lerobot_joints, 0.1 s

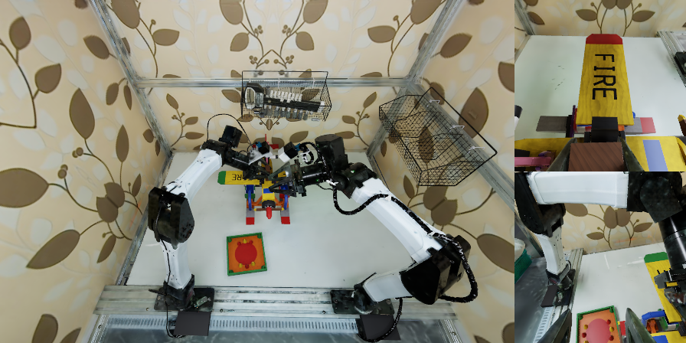R joints 30 84 83 -30 -60 -15, 251 3 366, -6 96 -26, 98 0 -22, 44. L joints -20 111 104 -52 54 51, 380 13 262, -1 -86 -51, -100 -1 3, 33. Camera -124 31 871, 64 3 -77, 2 -100 -2
{"right_j1.pos": 29.5, "right_j2.pos": 83.6, "right_j3.pos": 82.6, "right_j4.pos": -30.4, "right_j5.pos": -59.6, "right_j6.pos": -14.5, "right_grip.pos": 46, "left_j1.pos": -20.4, "left_j2.pos": 111.1, "left_j3.pos": 104.4, "left_j4.pos": -52.0, "left_j5.pos": 54.4, "left_j6.pos": 50.8, "left_grip.pos": 34}

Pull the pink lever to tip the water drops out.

{"right_j1.pos": 29.5, "right_j2.pos": 83.6, "right_j3.pos": 82.6, "right_j4.pos": -30.4, "right_j5.pos": -59.6, "right_j6.pos": -14.5, "right_grip.pos": 46, "left_j1.pos": -19.9, "left_j2.pos": 105.1, "left_j3.pos": 96.4, "left_j4.pos": -50.2, "left_j5.pos": 54.6, "left_j6.pos": 52.0, "left_grip.pos": 0}
